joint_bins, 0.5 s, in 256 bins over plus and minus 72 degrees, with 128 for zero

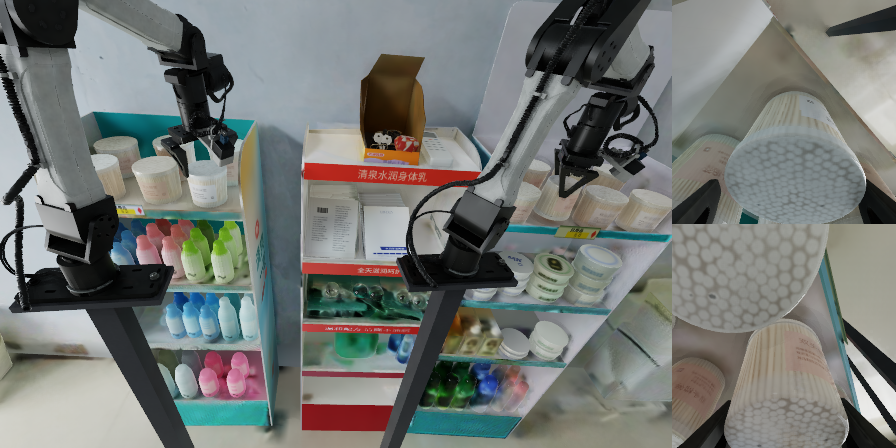R joints -62 107 85 -67 0 58, 165 -619 90, 1 -2 -100, -87 50 -2, 69. L joints -25 97 71 -61 0 116, 283 183 82, 5 -2 -100, -64 77 -4, 93. Camera -418 -1 408, 81 -14 -57, -13 -99 6

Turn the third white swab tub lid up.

128 111 127 128 128 128 158 134 98 119 137 144 117 255
